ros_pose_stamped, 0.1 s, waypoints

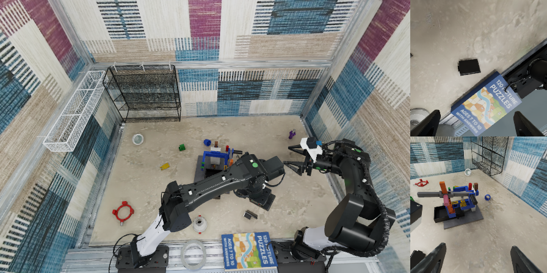R 299 -282 250, 49 83 -28, 86 -51 0, 73. L 149 -137 171, -8 -22 -97, -60 -77 23, 82. Camera -112 48 915, 62 0 -79, -3 -100 -2
right_pose: {position: {x: 0.2987, y: -0.2821, z: 0.2505}, orientation: {x: -0.695, y: -0.396, z: -0.521, w: 0.297}}
right_gripper: {position: 0.0729}
left_pose: {position: {x: 0.1495, y: -0.1374, z: 0.1712}, orientation: {x: 0.940, y: -0.319, z: -0.003, w: 0.119}}
left_gripper: {position: 0.0821}

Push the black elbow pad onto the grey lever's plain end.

right_pose: {position: {x: 0.2988, y: -0.2822, z: 0.2508}, orientation: {x: -0.694, y: -0.400, z: -0.518, w: 0.301}}
right_gripper: {position: 0.0734}
left_pose: {position: {x: 0.1433, y: -0.1412, z: 0.1210}, orientation: {x: 0.952, y: -0.304, z: 0.003, w: 0.023}}
left_gripper: {position: 0.0822}
